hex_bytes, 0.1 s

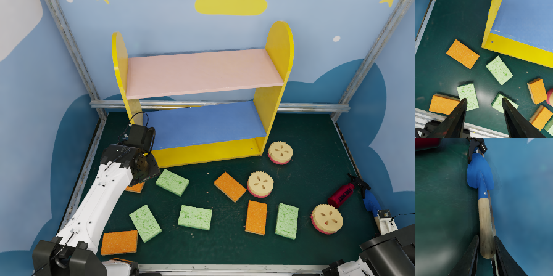R 640 873 262, 41 71 57, 89 -44 -10, 25. L -191 704 408, -7 92 38, 90 -11 42, 56. Camera 895, 2 78 62, 100 -2 0

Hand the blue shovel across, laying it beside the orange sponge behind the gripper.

80C8178017E38077F2FFF80080080080080080067D
